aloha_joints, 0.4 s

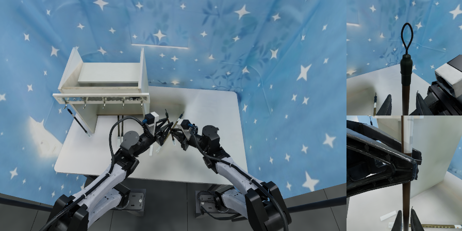R joints 25 66 26 27 -36 -7, 266 5 203, 46 87 -18, 88 -47 -1, 10. L joints -28 54 23 33 18 -11, 275 27 270, 70 -72 3, -71 -68 18, 30. Camera -117 10 947, 53 0 -85, 3 -100 2
[-0.485, 0.937, 0.397, 0.568, 0.320, -0.189, 0.32, 0.433, 1.147, 0.445, 0.463, -0.633, -0.127, 0.11]

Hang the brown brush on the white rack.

[-0.496, 0.930, 0.399, 0.558, 0.306, -0.187, 0.00, 0.433, 1.146, 0.445, 0.464, -0.633, -0.127, 0.32]
